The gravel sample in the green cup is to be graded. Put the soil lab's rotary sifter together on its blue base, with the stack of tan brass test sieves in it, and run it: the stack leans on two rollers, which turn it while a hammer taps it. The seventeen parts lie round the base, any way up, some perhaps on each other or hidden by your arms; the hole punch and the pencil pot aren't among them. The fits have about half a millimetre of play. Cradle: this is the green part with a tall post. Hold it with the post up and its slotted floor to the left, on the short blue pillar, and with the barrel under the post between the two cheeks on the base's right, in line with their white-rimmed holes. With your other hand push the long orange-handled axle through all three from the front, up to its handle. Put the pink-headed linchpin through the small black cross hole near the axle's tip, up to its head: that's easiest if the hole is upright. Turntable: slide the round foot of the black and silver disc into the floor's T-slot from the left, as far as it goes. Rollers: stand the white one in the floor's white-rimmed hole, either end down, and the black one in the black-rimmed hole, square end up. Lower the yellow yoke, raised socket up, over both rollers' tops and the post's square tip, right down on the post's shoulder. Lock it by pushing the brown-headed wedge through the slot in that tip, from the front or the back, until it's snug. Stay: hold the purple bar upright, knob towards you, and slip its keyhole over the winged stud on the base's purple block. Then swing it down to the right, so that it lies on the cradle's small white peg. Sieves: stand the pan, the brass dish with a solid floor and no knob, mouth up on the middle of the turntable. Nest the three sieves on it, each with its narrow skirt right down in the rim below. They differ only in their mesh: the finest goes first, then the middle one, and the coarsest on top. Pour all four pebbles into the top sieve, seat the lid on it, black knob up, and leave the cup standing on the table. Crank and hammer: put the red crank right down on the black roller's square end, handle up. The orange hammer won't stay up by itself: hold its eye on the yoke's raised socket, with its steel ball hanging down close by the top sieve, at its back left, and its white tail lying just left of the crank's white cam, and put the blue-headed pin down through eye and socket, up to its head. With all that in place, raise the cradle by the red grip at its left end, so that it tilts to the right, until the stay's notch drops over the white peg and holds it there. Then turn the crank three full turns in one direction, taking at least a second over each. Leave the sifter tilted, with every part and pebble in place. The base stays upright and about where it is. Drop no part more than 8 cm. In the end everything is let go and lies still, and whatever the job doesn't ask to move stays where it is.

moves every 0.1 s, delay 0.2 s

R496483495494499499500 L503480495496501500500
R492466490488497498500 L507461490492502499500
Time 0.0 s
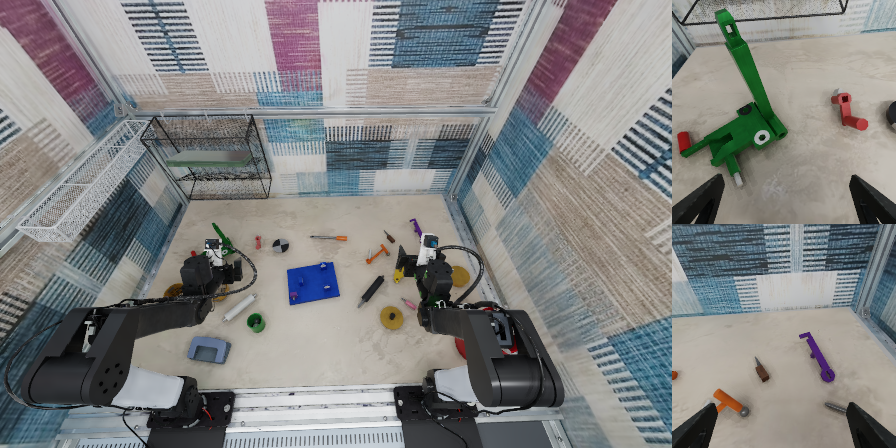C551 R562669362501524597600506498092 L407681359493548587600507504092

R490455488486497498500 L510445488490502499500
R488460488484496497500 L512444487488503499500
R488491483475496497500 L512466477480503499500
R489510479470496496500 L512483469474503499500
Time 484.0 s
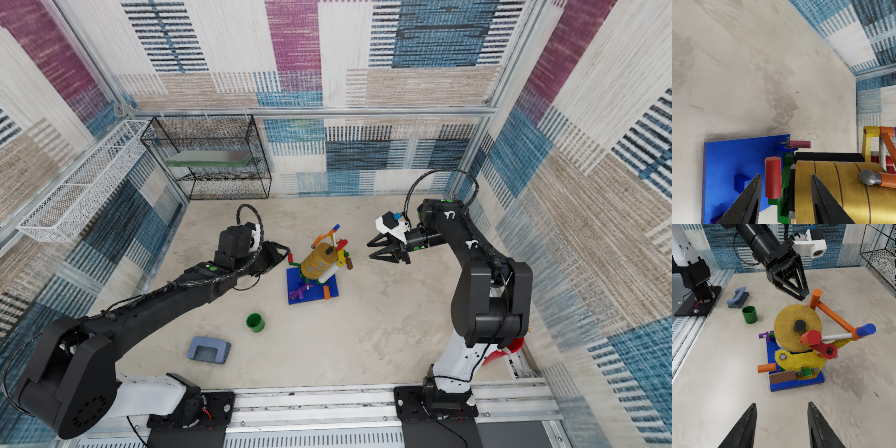C551 R521646343407538500504509600036 L459660352553558562568427509035

R494498510488518504500 L494516490495501503500
R493497507487520505500 L496516493496501503500
R492494508488521504500 L497515494496501503500
R492495510489522503500 L497513495497501503500
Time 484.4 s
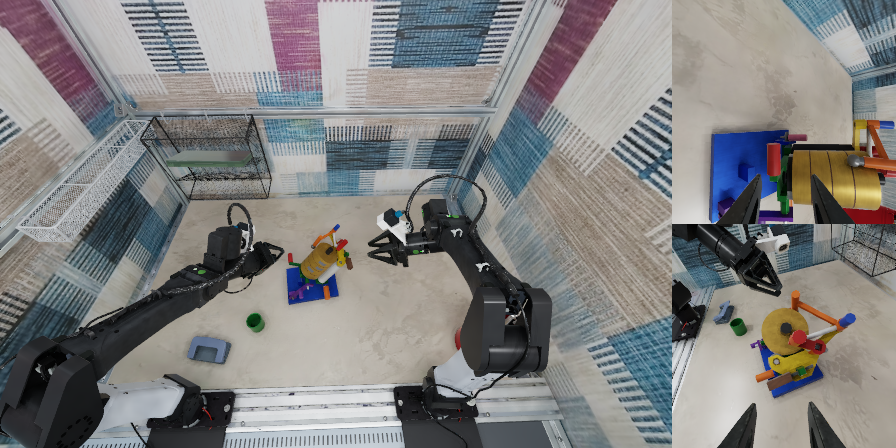C551 R520645344407536511519519596036 L457659349553558561568427510035

R493496512488523502500 L497512496497501503500
R495498514488523502500 L497511496498501502500
R496498514488524502500 L498508498
R496498514489525502500 L499505499
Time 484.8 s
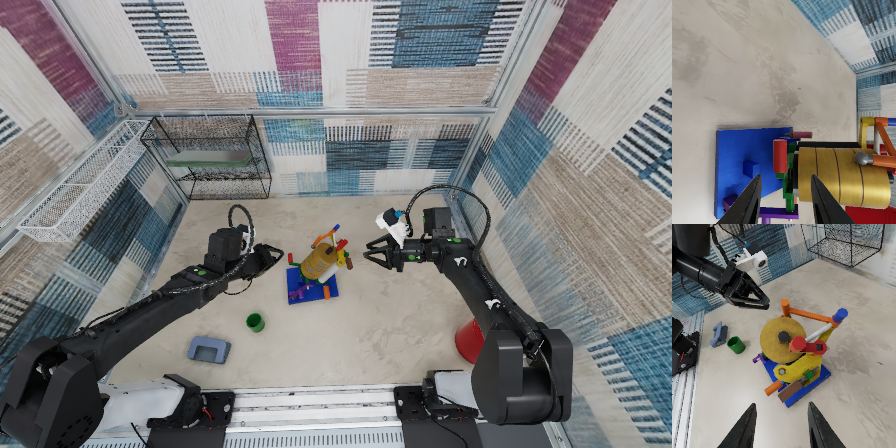C551 R518643342410536525538534586036 L457661348553560560569429511035

R496498513489525502500
R497497513490525502500
R498497513490525502500
R498497512492522502500
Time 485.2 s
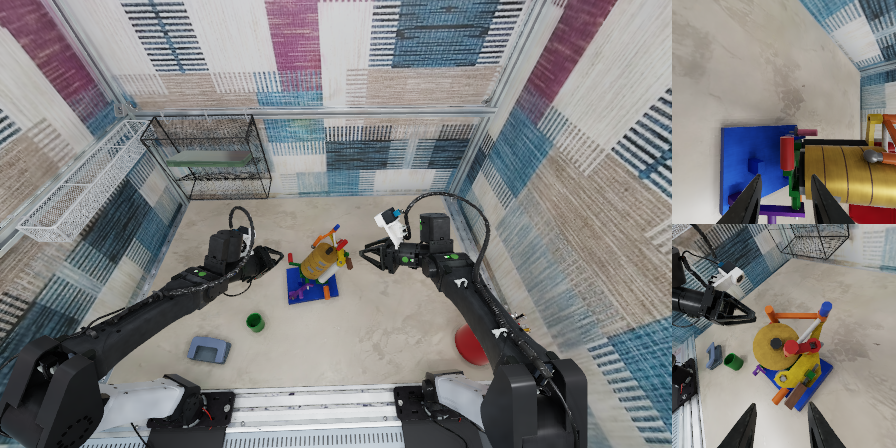C551 R516643342416539538554546571036 L456662348553561559570429511035

R497496510494519502500
R497496510496516502500
R499498509499512501500
R501499509502509500500
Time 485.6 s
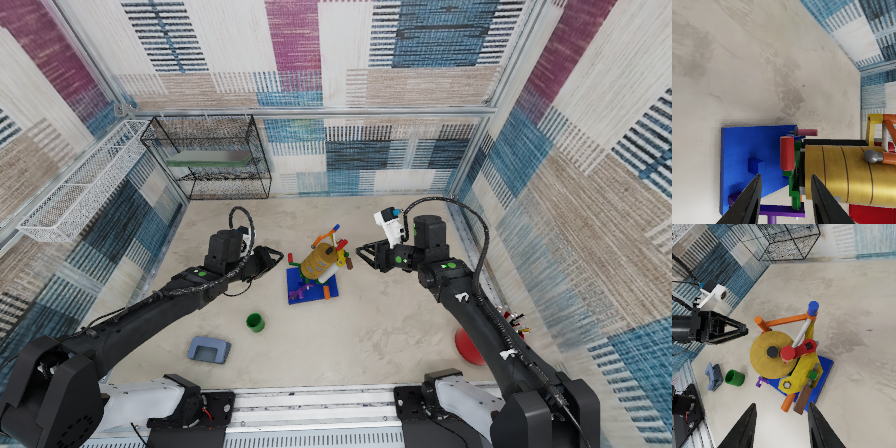C551 R515642342423543547563554556036 L456663348553561559570429511035

R502499509503506500500
R500499509504504500500
R499498508505503500500
R499498508505503500500
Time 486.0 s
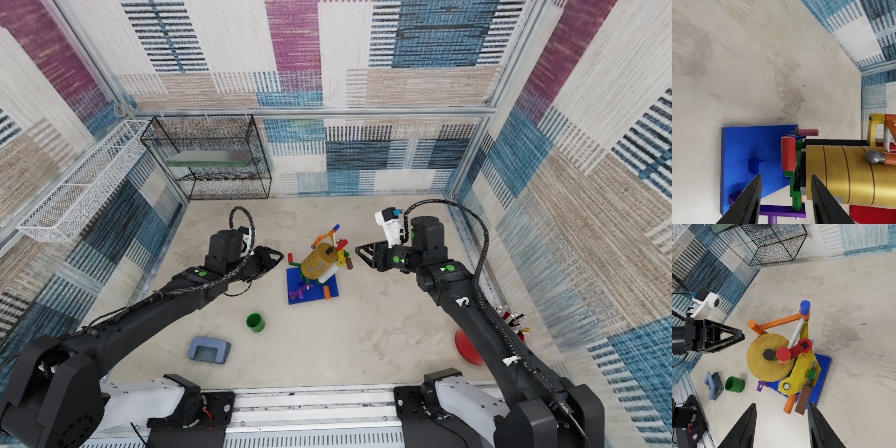C551 R515642343425544549566555551036 L456663348553562559570430511035

R499497507505502500500
R499496505504501500500
R499496504504500500500
R499498502
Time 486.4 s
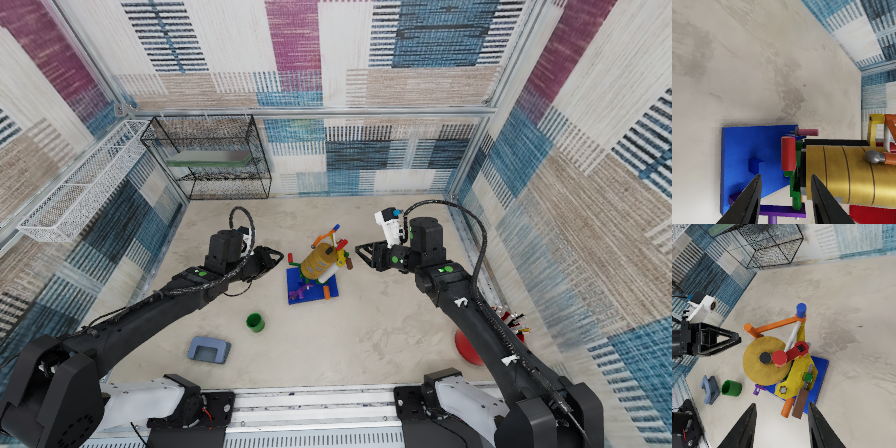C551 R515642344426544552568554550036 L456663348553562559570430511035

hold
hold
hold
hold
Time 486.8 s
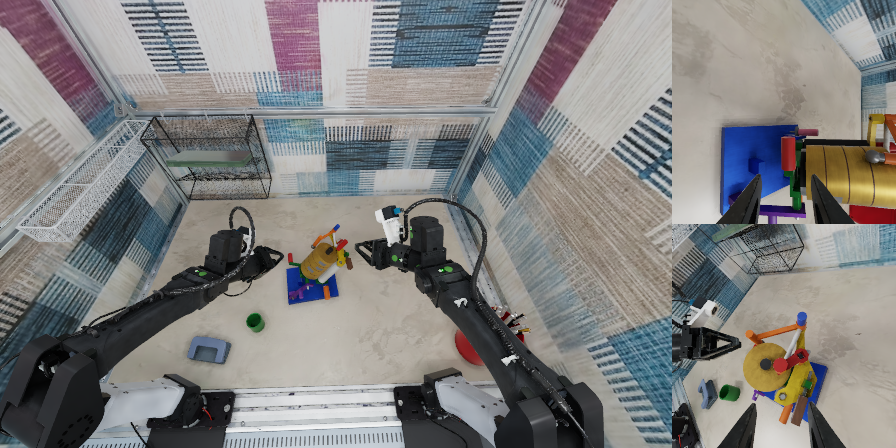C551 R515641345427542553568552552036 L456663348553562559570430511035

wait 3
R494503504
R488505508
R485508512
R486506515
R490502515
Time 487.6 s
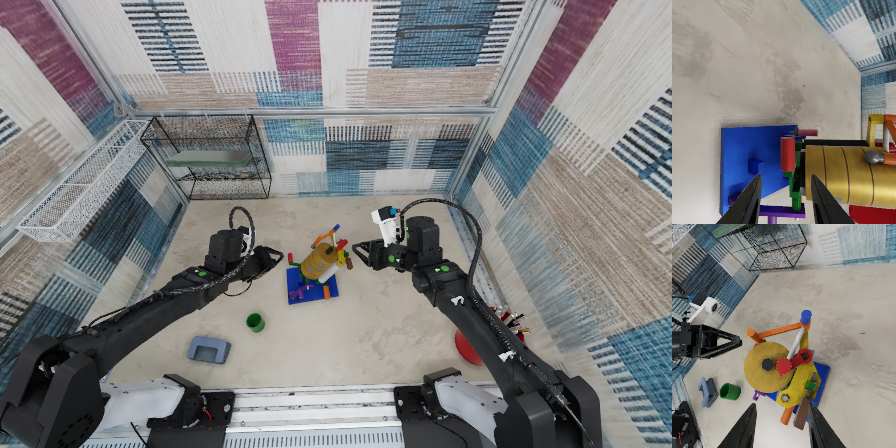C551 R511644345426543551567553553036 L456663348553561559570429511035

R492498514502502502500
R493496512502502502500
R494496511502502502500
R494497510
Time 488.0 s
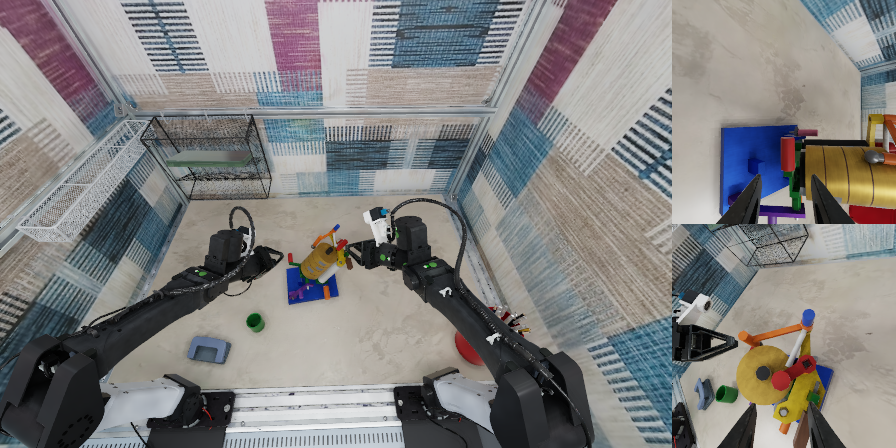C551 R509646348426544551567553553036 L456663348553561559570429511035

R494498510
R493499510
R495498509
R498497507
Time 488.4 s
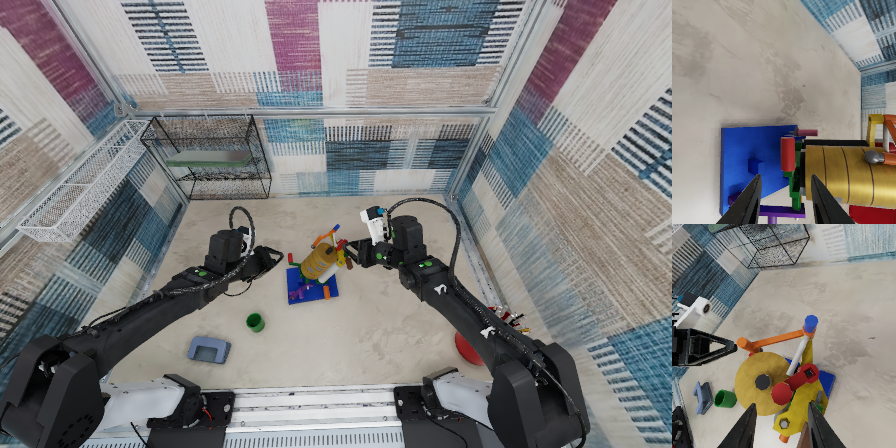C551 R506647349425543551566553553036 L456663348553561559570429511036

R500496507
R500495506
R500496506
R500496505
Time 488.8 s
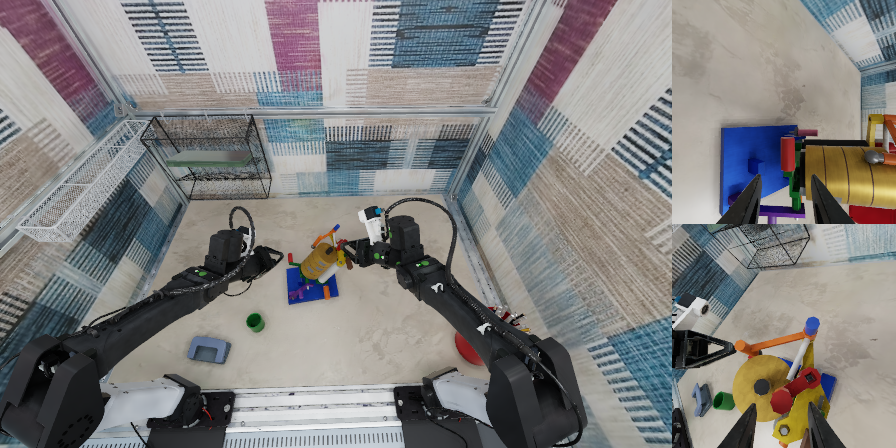C551 R506647350425543551567552553036 L456663348553561559570429511036

R500496505
R500495504
R500495503
R500495502
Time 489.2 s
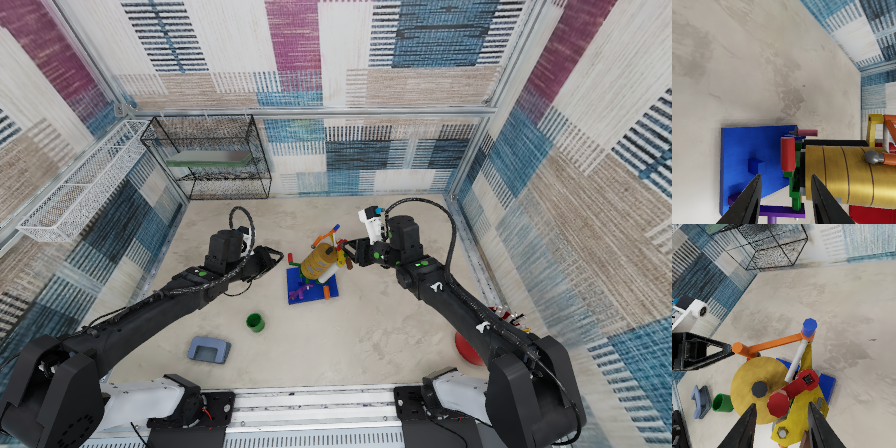C551 R506648350426543552567553552036 L456663348553561559570429511036

R500496501
R500498501
hold
hold
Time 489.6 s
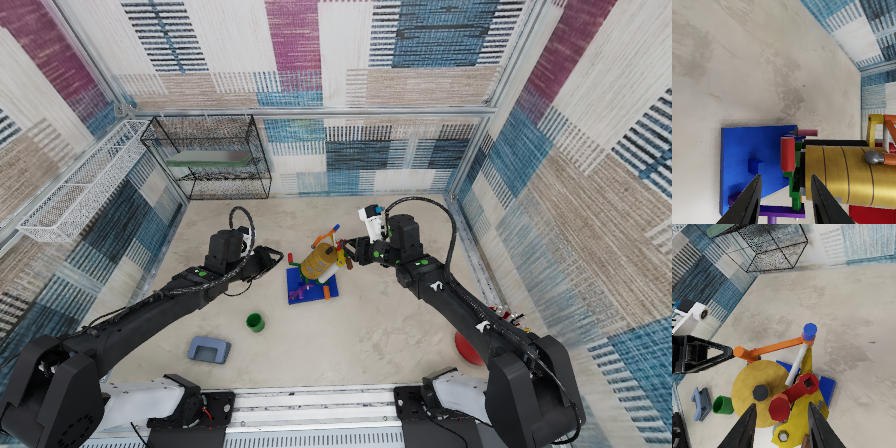C551 R505647351426542552567553552036 L456663348553561559570429511036

hold
R500500500500500499464
R500500500499500499464
R500500500499500499485
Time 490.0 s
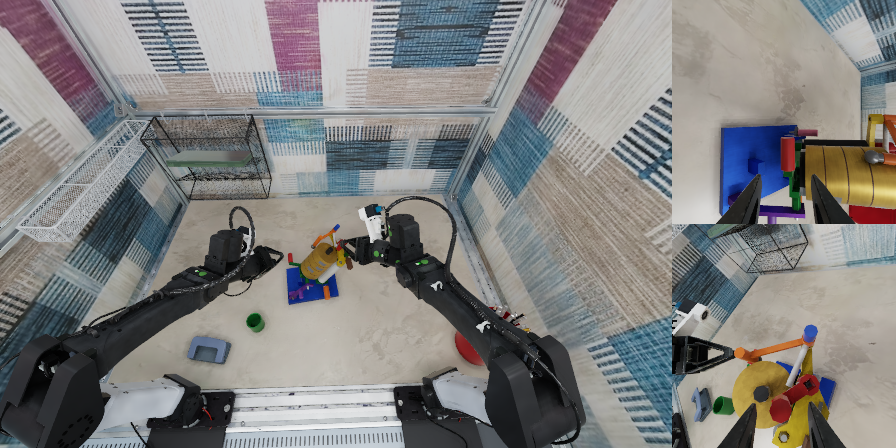C551 R505647351426542553567553552026 L456663348553561559570429511036

R500502499499499499487
R500504498498499499487
R500504498499499499487
R501504498
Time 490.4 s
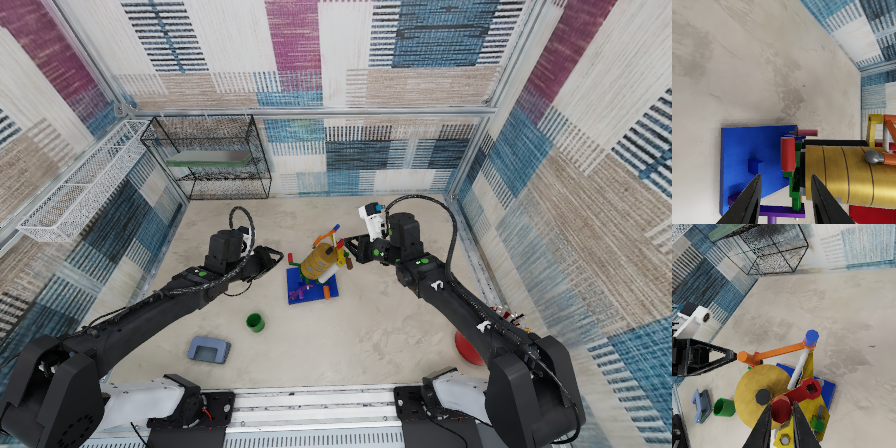C551 R505646352426541553567553552014 L456663348553561559570429511036

R500502499
R500502499
R500502499
hold
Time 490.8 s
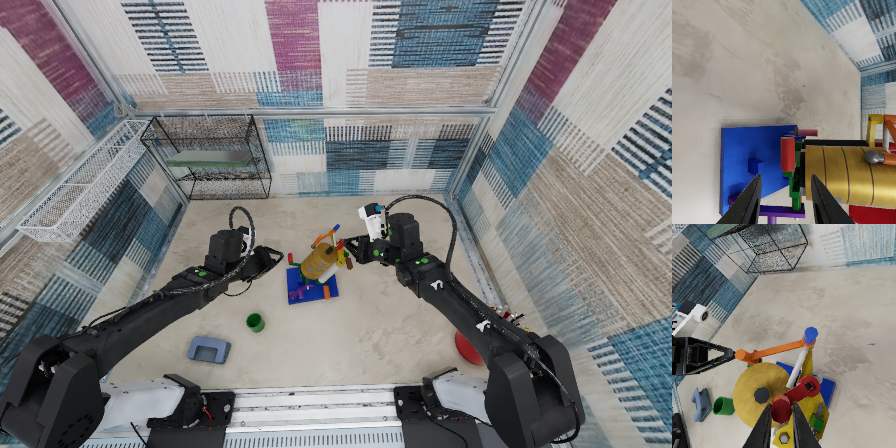C551 R505646351426542552567553552014 L456663348553561559570429511036

hold
hold
hold
R506504497
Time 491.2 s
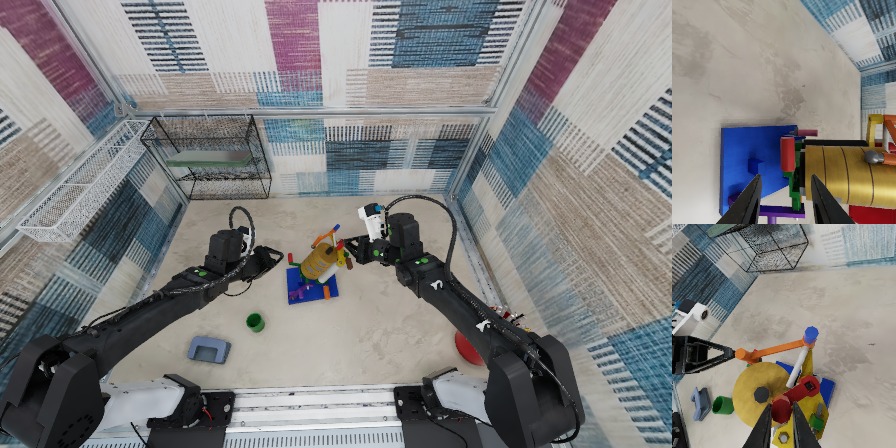C551 R505646351426542552567552553014 L456663348553561559570429511036

R513508494501498500490
R517513497
R522516501
R520516510501501500490
R517515517
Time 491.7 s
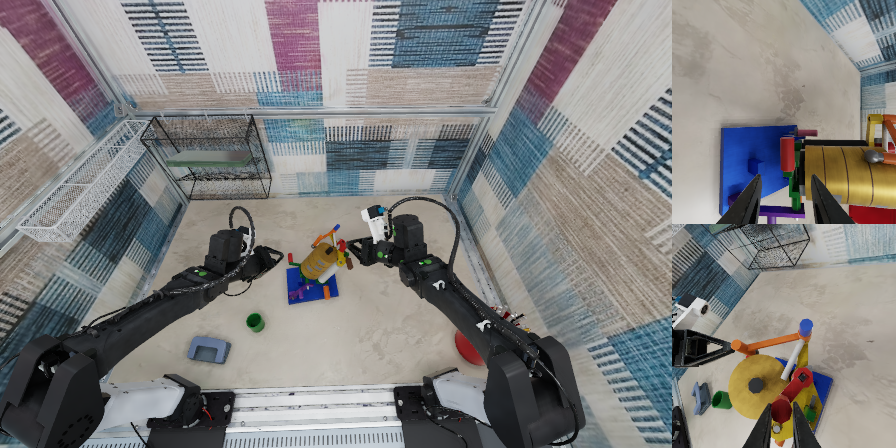C551 R509649351424542550565553554014 L456663348553561559570429511036

R510511523501501500490
R504506525
R497500525501500500490
R492497524
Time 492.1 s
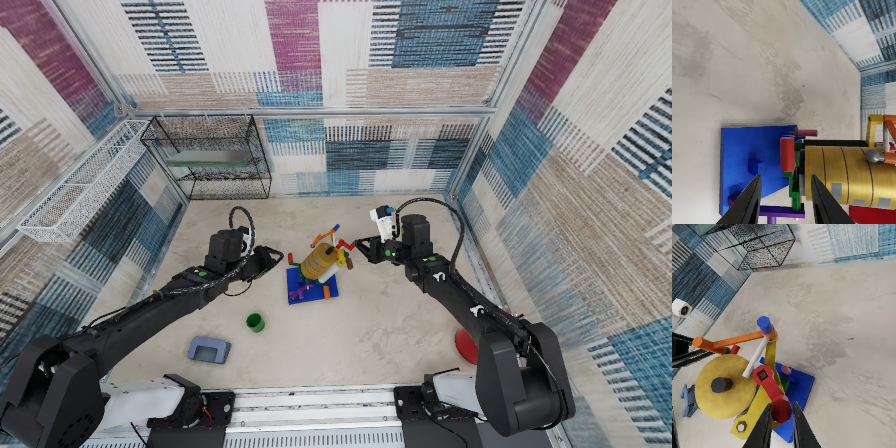C551 R514653356426542552567553552014 L456663348553561559570429511036

R487493520500501499490
R484490518
R481487511
R480485505
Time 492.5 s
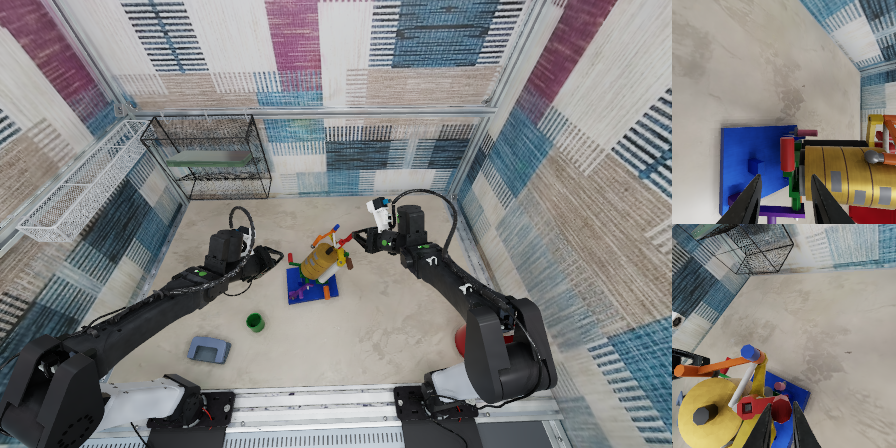C551 R511652364425542551566552554014 L456663348553561559570429511036

R481485497
R482485491498502501490
R486487483
R489487476499501501490
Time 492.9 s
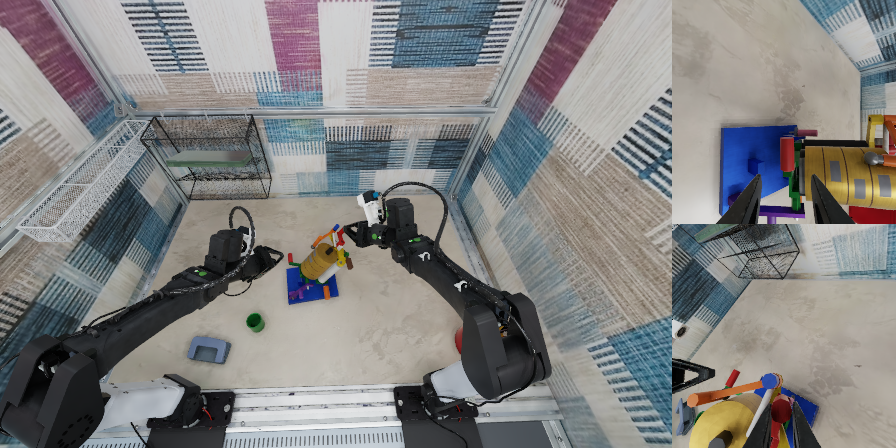C551 R505648365426542552567551554014 L456663348553561559570429511036

R494491470
R501496468
R509501471
R514505475499501501490
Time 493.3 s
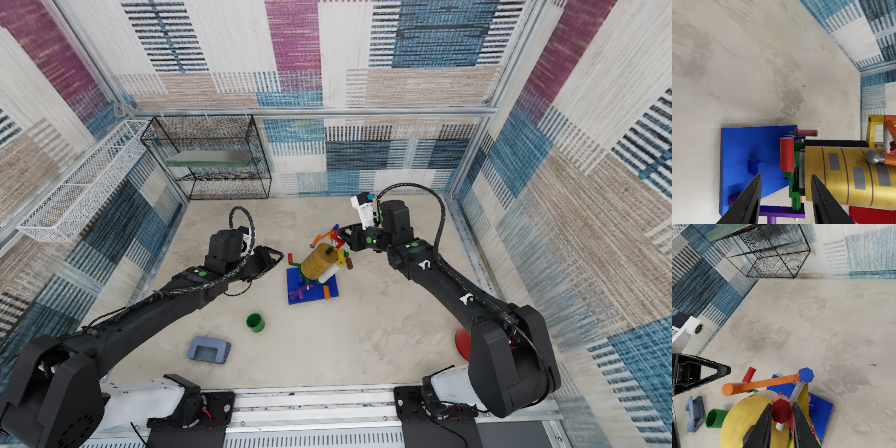C551 R501645357425542551566551555014 L456663348553561559570429511036

R518510481
R520512486
R521514494
R522516501
